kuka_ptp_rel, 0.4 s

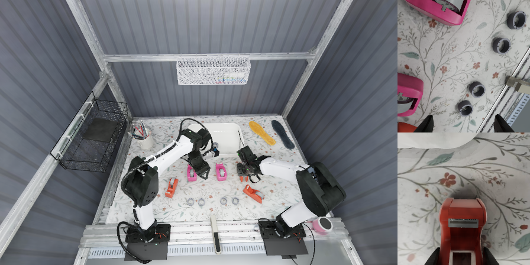R joints 27 91 44 -24 10 24, 290 -183 29, 35 1 -94, 3 -100 0, 40. L joints -39 104 91 -76 20 21, 228 51 141, -24 -25 -94, -83 -45 33, 59. Camera -121 66 886, 63 0 -77, -2 -100 -1

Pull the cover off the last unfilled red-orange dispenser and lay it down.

R: PTP_REL {A1 -1.75, A2 -3.45, A3 1.36, A4 -4.95, A5 0.15, A6 0.52}
R: GRIP(0.0)
L: GRIP(59.6)
